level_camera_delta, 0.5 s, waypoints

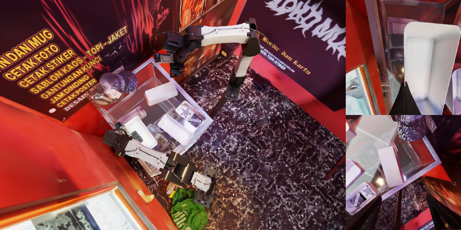R -10 832 507, -37 93 -4, -14 -2 99, 92. L -200 950 151, 0 95 31, 79 -19 59, 2. Camera 1022, 0 96 29, 100 0 0

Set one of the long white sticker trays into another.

R446533456503481501500 L610430510513482506498
